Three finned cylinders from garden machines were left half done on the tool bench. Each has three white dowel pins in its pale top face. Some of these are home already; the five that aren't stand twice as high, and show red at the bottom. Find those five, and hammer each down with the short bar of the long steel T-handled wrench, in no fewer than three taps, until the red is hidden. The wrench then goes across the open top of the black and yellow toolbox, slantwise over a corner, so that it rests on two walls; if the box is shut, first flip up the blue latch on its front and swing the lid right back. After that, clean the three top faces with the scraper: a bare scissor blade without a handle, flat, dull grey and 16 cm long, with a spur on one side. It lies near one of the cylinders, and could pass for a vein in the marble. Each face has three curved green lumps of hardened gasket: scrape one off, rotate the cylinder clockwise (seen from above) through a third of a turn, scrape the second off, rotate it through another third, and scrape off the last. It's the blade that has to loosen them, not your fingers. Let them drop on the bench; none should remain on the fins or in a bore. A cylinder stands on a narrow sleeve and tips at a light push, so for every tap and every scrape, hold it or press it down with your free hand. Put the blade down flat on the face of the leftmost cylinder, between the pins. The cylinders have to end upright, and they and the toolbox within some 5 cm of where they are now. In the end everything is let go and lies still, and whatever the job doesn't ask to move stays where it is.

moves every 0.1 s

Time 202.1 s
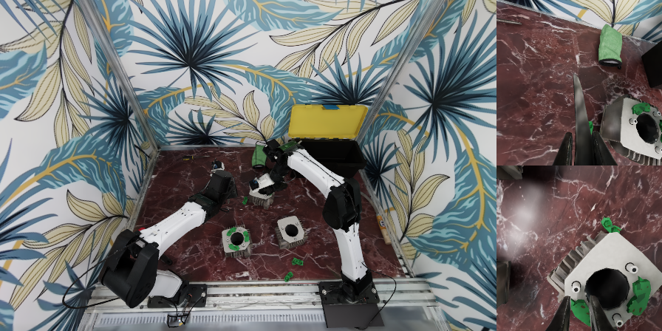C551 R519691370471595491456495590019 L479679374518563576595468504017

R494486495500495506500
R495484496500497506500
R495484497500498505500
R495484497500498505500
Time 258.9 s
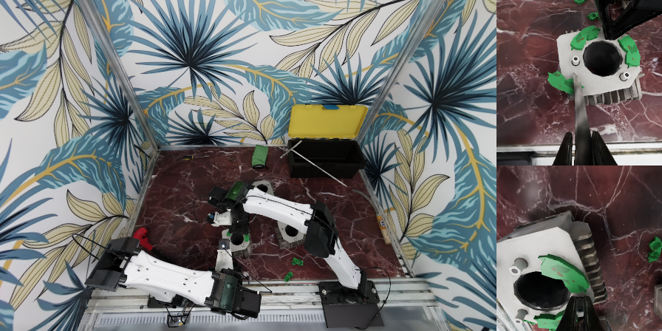C551 R492695331501600501507499600007 L481689300503578563600494503017

R502503500 L477501497498505490490
R502503500 L485495498497504486490
R502502500 L493488500497501483490
R502503500 L500483499496501481490
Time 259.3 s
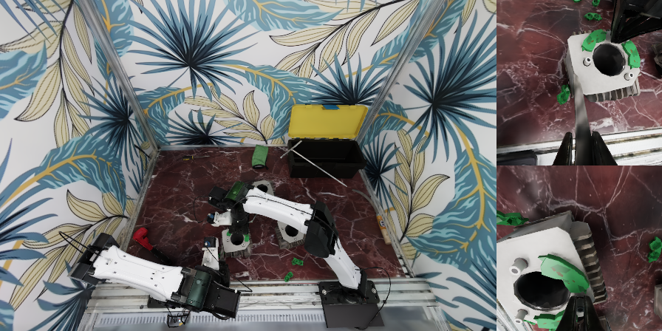C551 R492695331501600501507499600007 L476685299519578560597476501017

R502502500 L501483498496501481490
R502502500500500499514 L505485491496507482490
R502503500499500499513 L509487484496512485490
R501502500500500499511 L512489477497516487490
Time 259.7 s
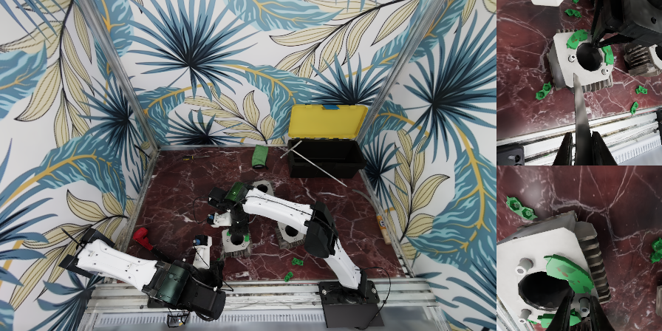C551 R492695330501600500506500600019 L476680297537576554591458496017

R502503503 L512490474497517489490
R501502503 L511489473496518488490
R501503504 L510488476496516488490
R501502504 L508490484497510491490
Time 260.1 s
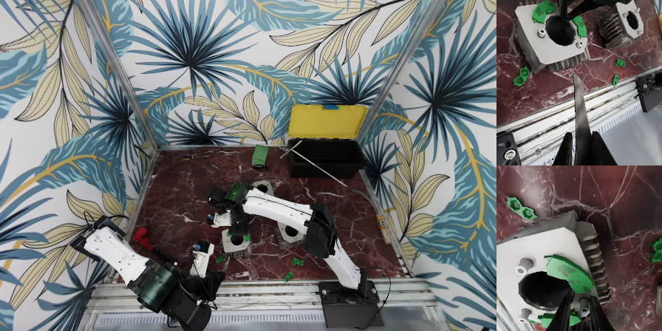C551 R492695330502600500506500600019 L478677288554574540584450479017

R501496504501501501500 L507494492499505494490
R501491504502501503500 L506495497500501495490
R501488504502501503500 L506495498499500495490
R501485504502501504500 L506496498500500496490
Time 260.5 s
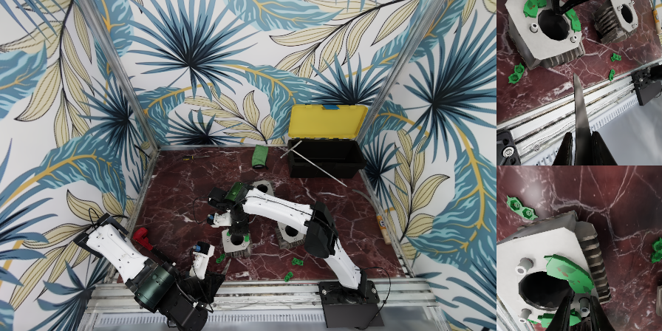C551 R492695330502600500506500600019 L478677286557573537582448476017

R501485503502501504500 L507496499500499496490
R501485504502501504500 L507496499500499496490
R501485504502501504500 L506496499500499496490
R501488504502501503500 L506496499500499496490
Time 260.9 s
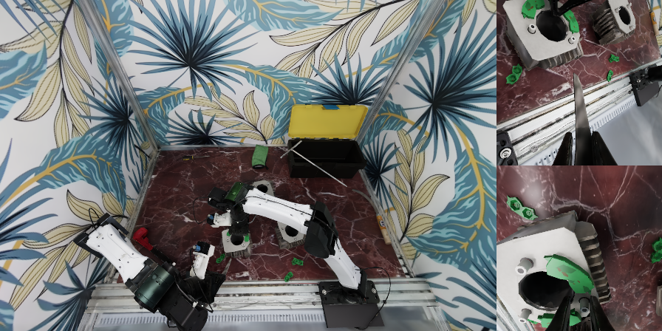C551 R492695330502600500506500600019 L479676286558572537581447476017

R501491504502501503500 L504497499
R501494504501501502500 L503499498
R501495504 L502500499
R501496503
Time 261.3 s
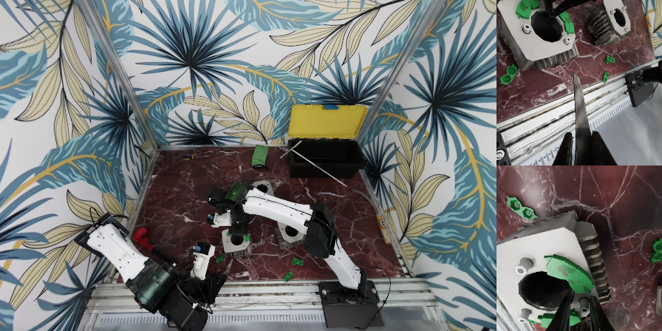C551 R492695330502600500506500600019 L480675286560571537580444476017

R501497503
R502497503
R503497503
R502497503
R502497503
R502497503
R503497503
R503497503
R502497503
R502497503
R501485504502501504500
R500473505504501507500
R500474505504501507500
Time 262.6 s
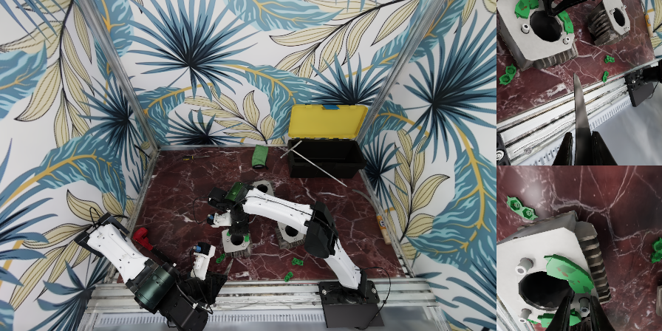C551 R492695330501600500506500600019 L480675286560570537580445476017

R500474505504501507500
R500475505504501506500
R502475504503501506500
R503475504503501505500
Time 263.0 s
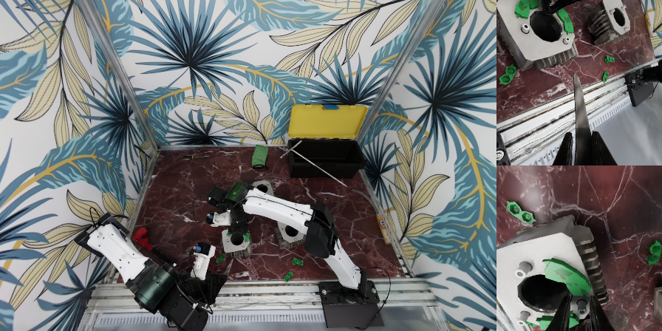C551 R491694330499600502506499600019 L480675286560570537580445476017

R502475503503501505500
R502480502502501504500
R502488501
R502497500
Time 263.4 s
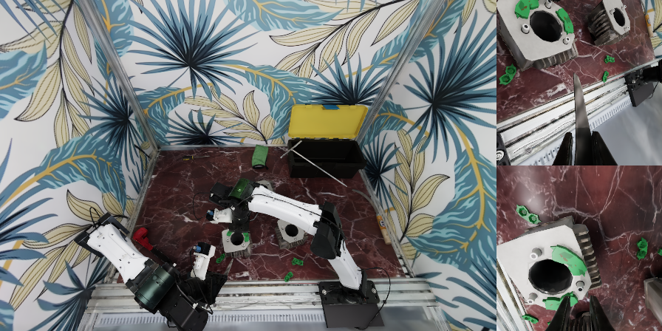C551 R491688331495600504506496600019 L480675286560570537580445476017

hold
R500502500
R500502500
R500502500
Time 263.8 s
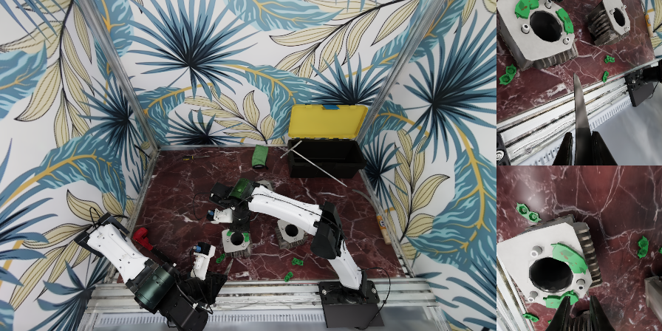C551 R491688330495600504506497600019 L480675286560570537580445476017

R499502501
R499502501
R499502501
R499502500
R499502500
R499502500
R499502500
R499502500
R499502500
R499502501
R499502500
hold
R499503500
R500502500
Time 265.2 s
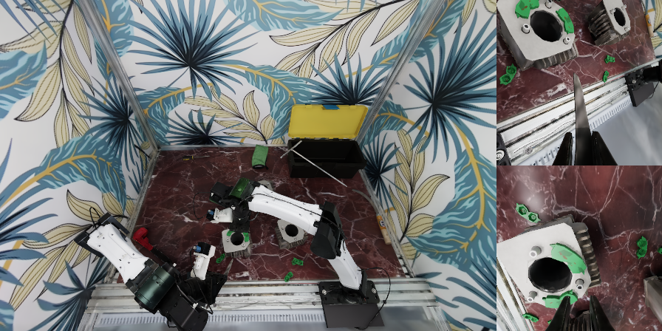C551 R491688331495600504507496600019 L480675286560571537580445476017

hold
hold
R501505501499500499500
R503509501499500498500
R503509501
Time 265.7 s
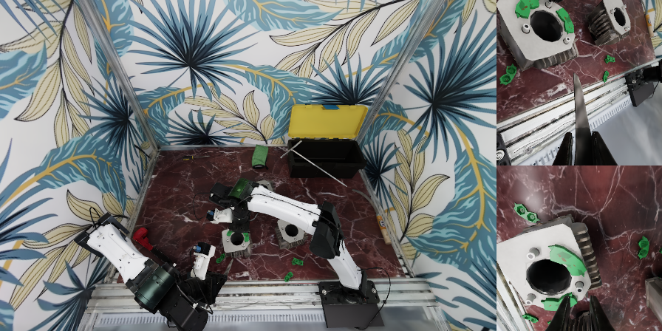C551 R491689331496600504507497600019 L480675286560571537580445476017

R503510500499500497500
R503512499498500497500
R503514499498500496500
R503514499498500496500
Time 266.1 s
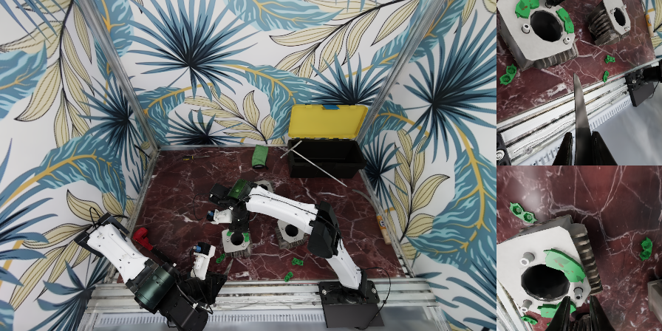C551 R491692331498600503507498600019 L480675286560571537580445476017

R503511499499500497500
R503508499
R503506499499500498500
R503505498
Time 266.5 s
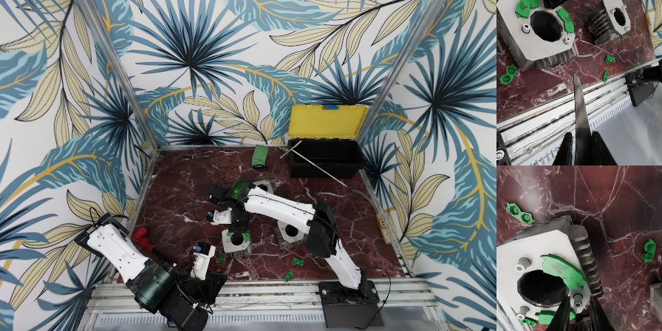C551 R491693331499600502507498600019 L480675286560571537580445476017

R504505498
R504504498
R504503498
R504503498
R504503499
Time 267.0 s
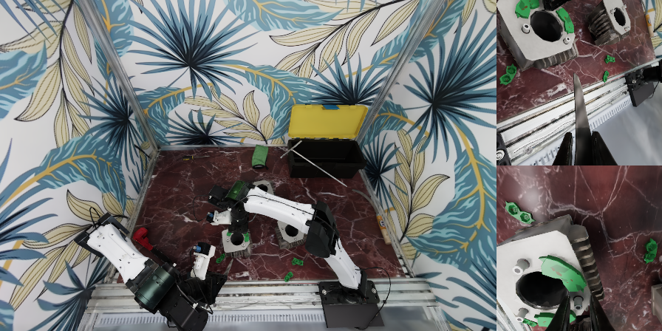C551 R491694331499600502507498600019 L480675286560571537580445476017

R504502499
R503501499
R502501499
hold
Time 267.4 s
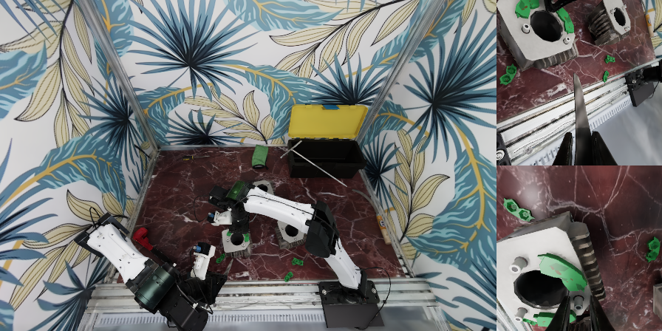C551 R492694331500600501507499600019 L480675286560571537580445476017

hold
hold
hold
R500500500500500500480
R500500500500500500480
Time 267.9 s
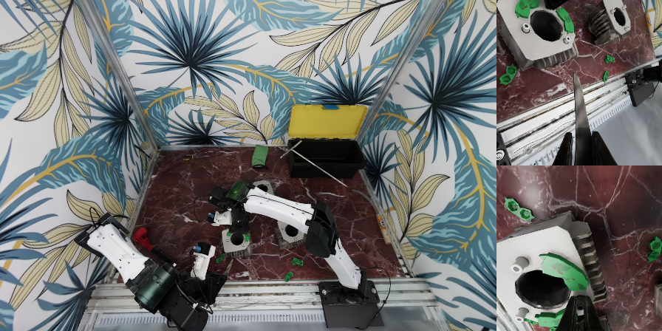C551 R492694331500600501507499600007 L480675286560571537580445476017

R500500501500500500493
R500500500500500500493
R500500500500500500493
R498499502501507502493
R496499504502514504493
R497499503502520504493
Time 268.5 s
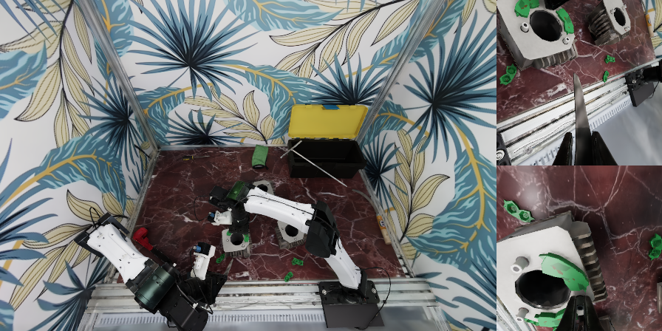C551 R492694331500600501513499599007 L480675286560571537580445476017

R498499503502524504493
R500499502502527504493
R501499500502529503493
R502499499501530503493
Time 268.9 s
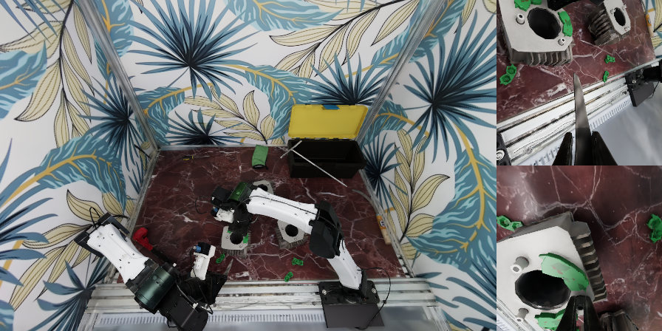C551 R493694330500600502535498594007 L480675286560571537580445476017

R501499497501530503493
R502499497501531503493
R502499496501532503493
R501499495500532503493
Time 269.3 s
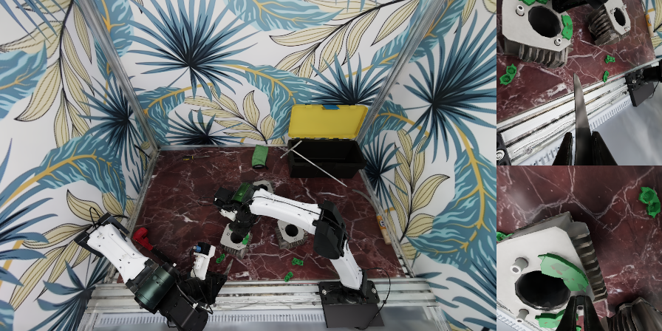C551 R496694329500600502559498580007 L480675286560571537580445476017

R501499494500531503493
R501499493500531503493
R501499492500531502493
R500499490500530502493
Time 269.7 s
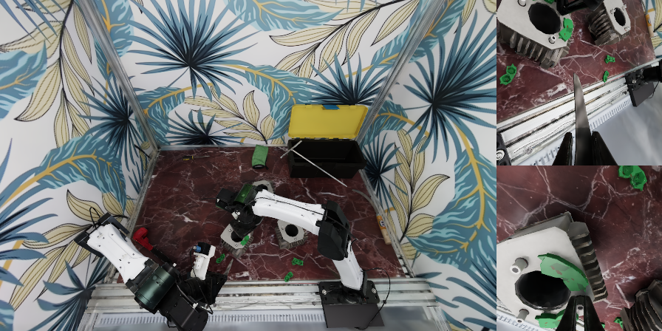C551 R497694328501600502580498560007 L480675286560571537580445476017

R500499488500529502493
R500499487500530502493
R499499487500530501493
R499499487500530501493
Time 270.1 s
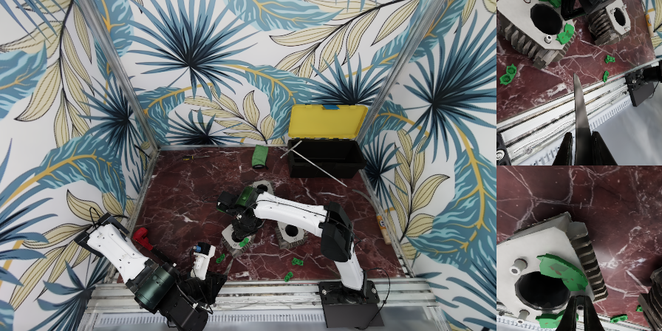C551 R498694325502600501593498537007 L480675286560571537580445476017

R499499487500530501493
R500499488500530501493
R500499488500530500493
R499499488500531500493
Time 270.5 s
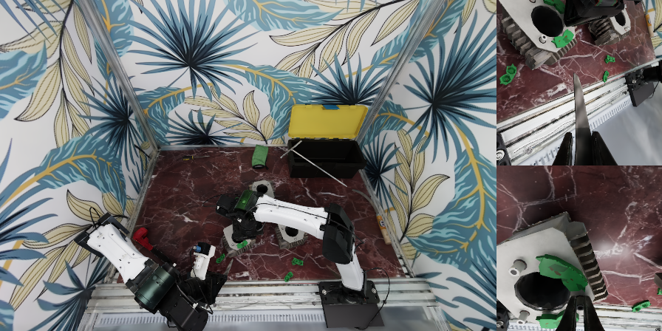C551 R498694322503600500599497511007 L480675286560571537580445476017

R500499489500531500493
R500499490500531500493
R500499491500531499493
R500498491500532499493
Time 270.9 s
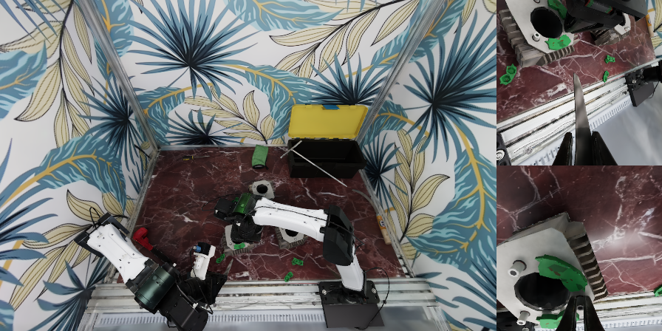C551 R497694319503600499599497484007 L480675286560571537580445476017

R500498491500532499493
R501498492500532498493
R501498492500531497493
R501498493500531497493
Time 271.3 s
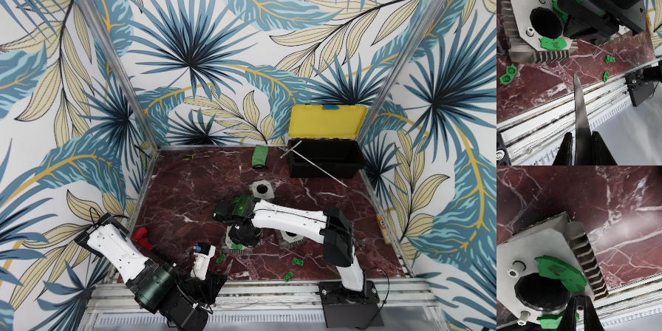C551 R495694317502600499592498461007 L480675286560571537580445476017

R501498493500530497493
R501498495500525497493
R501498497500520498493
R502498499501512498493
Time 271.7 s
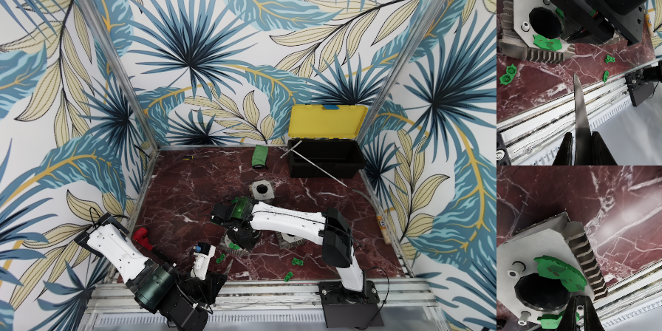C551 R493694315501600498580498440007 L480675286560571537580445476017

R503499501501505498493
R504499501501502498514
R504499501501502498513
R504499501501502498511
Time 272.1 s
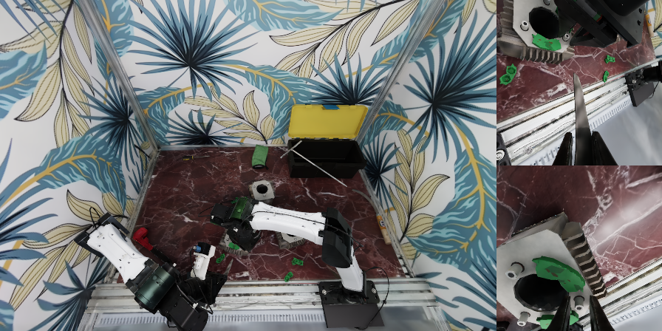C551 R494694315501600498579498438019 L480675286560571537580445476017

R503499501
R503499502
R502499502
R501499502
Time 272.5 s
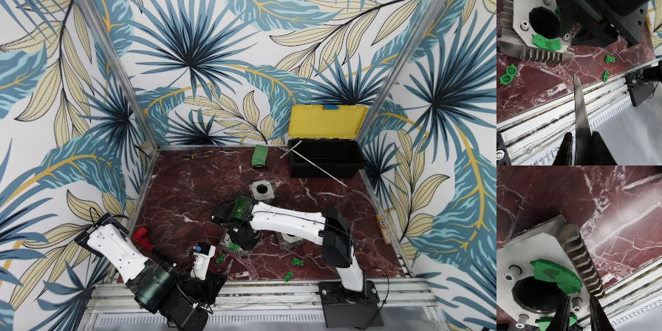C551 R494695315503600499578497438019 L480675286560571537580445476017

hold
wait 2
R499486500501500504500
R498473500502500508500
R498459500504500512500
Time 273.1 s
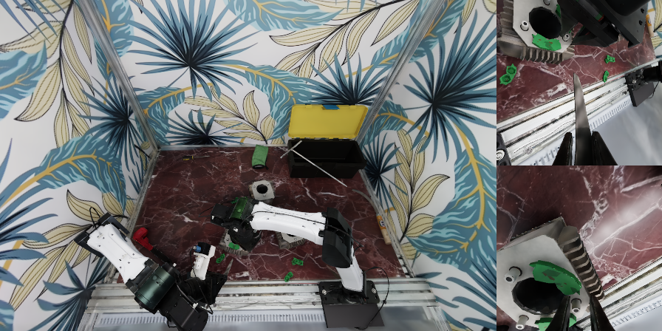C551 R495694316503600499578497437019 L480675286560571537580445476017

R498445500505500516500
R498438500506499518500
R498440500506499517500
R498458500507479511500
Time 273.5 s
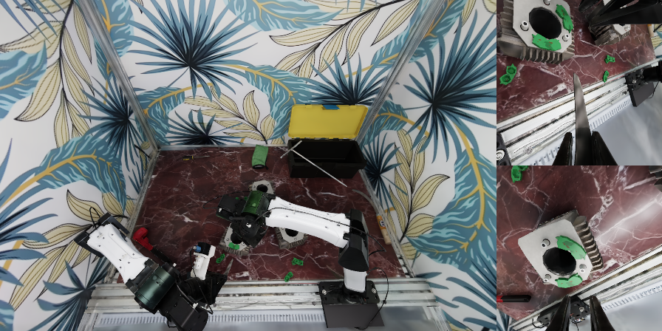C551 R495679316489599504578512438019 L480675286560571537580445476017

R497474499509458505500
R498485499511441501500
R497488499513431500500
R496488499514427500500
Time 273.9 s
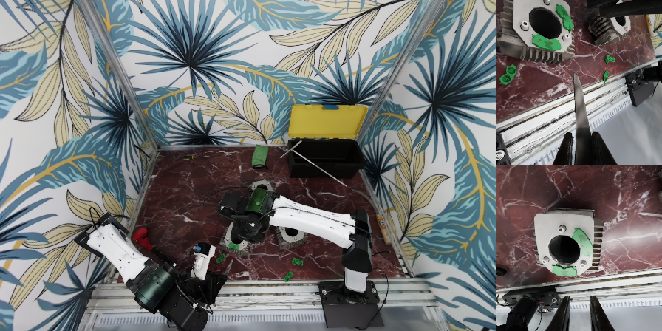C551 R495677316488599506598513484019 L480675286560571537580445476017

R496488499514425500500
R496488499514424499500
R496487499515423499500
R496487499515422500500
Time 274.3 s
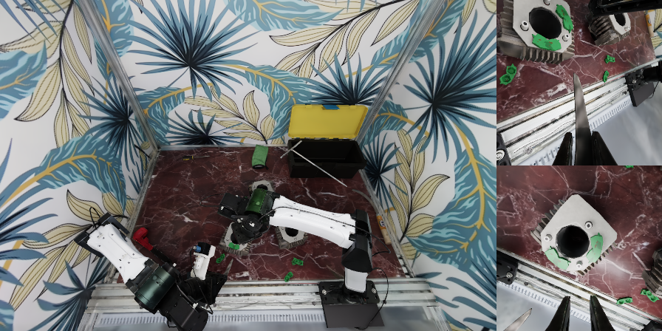C551 R497677316488599507585506552019 L480675286560571537580445476017

R495487500514422500500
R495487499514422500500
R495487499514422500500
R492493506510443500500 L505497503502496505490
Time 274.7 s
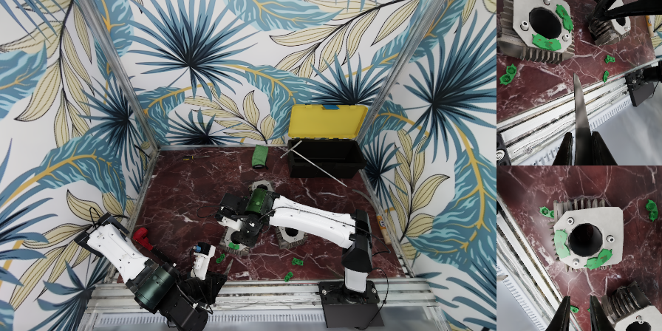C551 R497677317488599508530496595019 L480676286560571538580445476017

R490499513505464500500 L510493506505491509490
R488509523501481499500 L516492508506489513490
R487520530499491496500 L520492508506489513490
R490519523498494497500 L514494506503493508490
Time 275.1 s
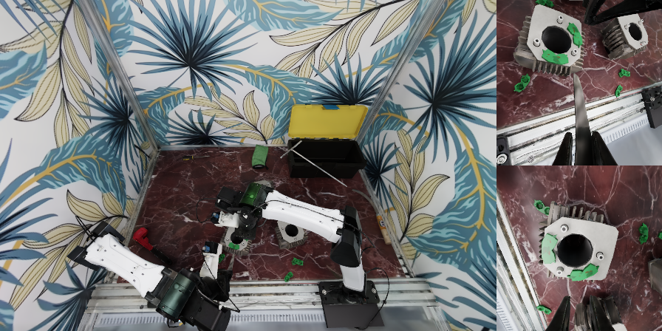C551 R495681325491599508512493599019 L484675290542575551590460485017

R491520521497496497500 L515497506502493507490
R493517521497496497500 L516499507502493508490
R491513518497497499500 L516498507502493507490
R493509510497497500500 L519503508502493509490
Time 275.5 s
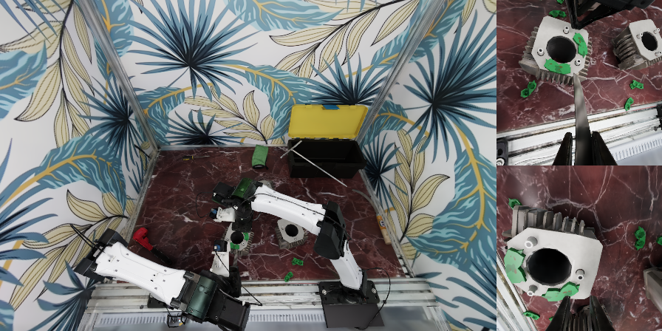C551 R494688332498600505511495599019 L488677293528577557595471493017

R496502503498497501500 L518506509501493509490
R495495499499497503500 L517504510501493507490
R493494498499496504500 L515504507500495505490
R493495497499497504500 L512504505500497504490
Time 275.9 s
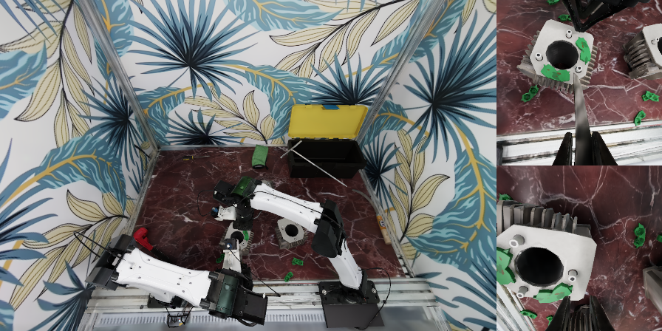C551 R495689333499600504511496599019 L492680296515578561598480501017

R493496497499497504500 L510504505500497503490
R493496498500498504500 L509503504500498503490
R493496498500498504500 L509503504500498503490
R494496498500499504500 L509502503500498503490
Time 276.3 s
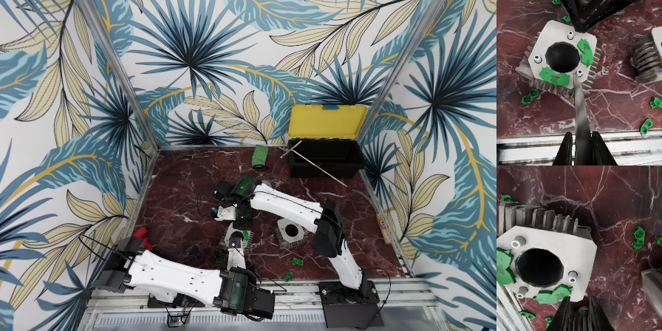C551 R494689333498600505509496599019 L494682298509578562599484505017

R495496498499499503500 L509502503500498503490
R497496498 L508502503
R498496498 L506500502
R500497499 L505498500
